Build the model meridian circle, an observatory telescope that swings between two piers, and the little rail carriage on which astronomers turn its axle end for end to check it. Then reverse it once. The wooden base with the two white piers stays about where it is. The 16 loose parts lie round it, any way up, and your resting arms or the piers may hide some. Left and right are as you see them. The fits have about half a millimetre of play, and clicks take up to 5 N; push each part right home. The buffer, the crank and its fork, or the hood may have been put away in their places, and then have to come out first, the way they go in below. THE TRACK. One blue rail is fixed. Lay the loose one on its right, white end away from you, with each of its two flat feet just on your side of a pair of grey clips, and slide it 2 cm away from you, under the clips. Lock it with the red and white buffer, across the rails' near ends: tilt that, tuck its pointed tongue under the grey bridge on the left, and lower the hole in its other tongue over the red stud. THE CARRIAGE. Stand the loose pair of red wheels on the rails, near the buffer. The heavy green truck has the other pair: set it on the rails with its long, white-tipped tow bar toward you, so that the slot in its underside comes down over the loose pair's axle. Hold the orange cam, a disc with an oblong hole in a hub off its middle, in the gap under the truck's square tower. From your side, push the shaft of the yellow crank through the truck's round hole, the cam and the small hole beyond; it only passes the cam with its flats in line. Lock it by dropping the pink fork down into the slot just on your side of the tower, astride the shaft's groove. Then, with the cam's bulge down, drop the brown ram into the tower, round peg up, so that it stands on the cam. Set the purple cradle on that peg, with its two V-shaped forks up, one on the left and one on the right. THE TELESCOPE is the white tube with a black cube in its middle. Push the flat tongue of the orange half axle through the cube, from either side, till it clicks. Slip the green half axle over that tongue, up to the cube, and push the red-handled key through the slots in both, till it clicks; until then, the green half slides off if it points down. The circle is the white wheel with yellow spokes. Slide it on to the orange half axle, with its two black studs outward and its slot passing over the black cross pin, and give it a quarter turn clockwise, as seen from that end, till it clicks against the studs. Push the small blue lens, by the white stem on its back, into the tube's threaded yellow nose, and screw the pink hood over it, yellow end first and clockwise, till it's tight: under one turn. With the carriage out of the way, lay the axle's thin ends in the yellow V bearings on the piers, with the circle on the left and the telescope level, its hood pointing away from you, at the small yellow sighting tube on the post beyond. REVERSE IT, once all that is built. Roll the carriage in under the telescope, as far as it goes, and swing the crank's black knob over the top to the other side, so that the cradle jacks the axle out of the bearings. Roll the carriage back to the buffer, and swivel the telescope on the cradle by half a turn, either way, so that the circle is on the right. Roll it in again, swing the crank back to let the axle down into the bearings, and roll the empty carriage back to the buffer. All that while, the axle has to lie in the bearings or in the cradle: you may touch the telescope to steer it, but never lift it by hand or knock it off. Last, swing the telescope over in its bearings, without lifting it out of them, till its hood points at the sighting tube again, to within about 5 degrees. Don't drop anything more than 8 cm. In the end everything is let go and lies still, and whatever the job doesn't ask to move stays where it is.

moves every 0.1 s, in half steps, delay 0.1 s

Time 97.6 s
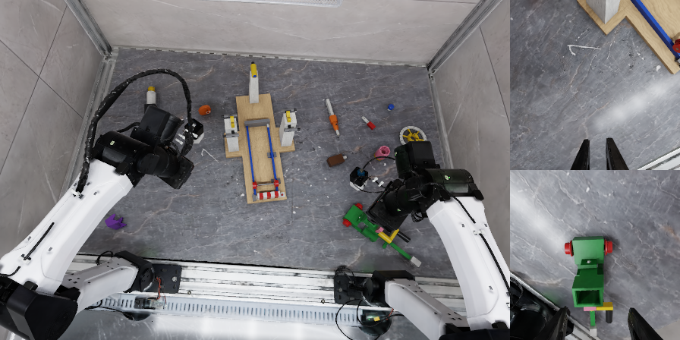C570 R575676285497600504567499574056 L456668311516596524581501442015

R505508482490498497500 L472490500502488472500
R503506488492498497500 L468486498504488472500
R501504492 L474486496504492472500
R502502496 L470488496502490472500
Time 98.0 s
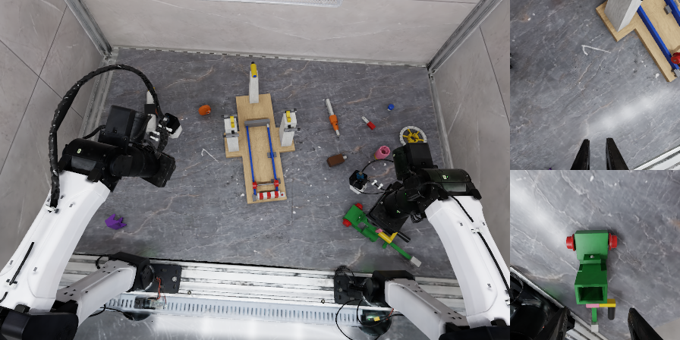C570 R576677283499600501566500575056 L448664311523593529588493453015

L476488498502494474500
L488490499502498476500
L490492501502500478500
L496490502505502480500
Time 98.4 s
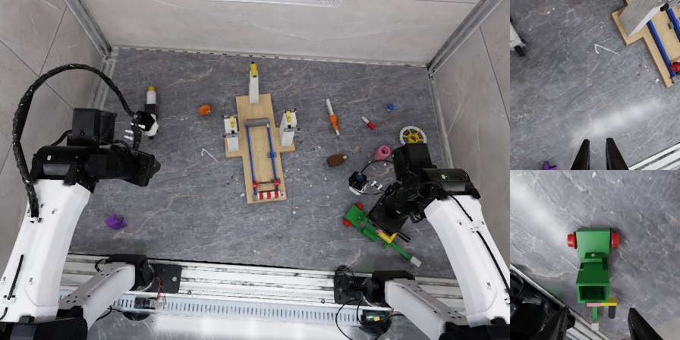C570 R576678283499600500566501575056 L440661311528591532592484463015

L500490504505504484500
L502490504507504485500
L502488506507504485500
L501486508509502485500
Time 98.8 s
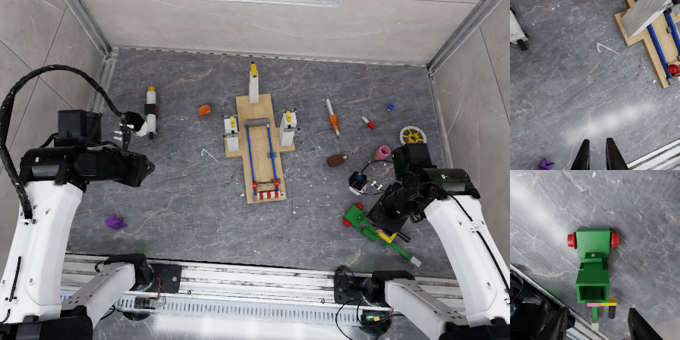C570 R576678283499600500566501575056 L437661310531589532592480467015

L499486510509502485500
L503486510509504487500
L507488512509506489500
L513488511509508491500
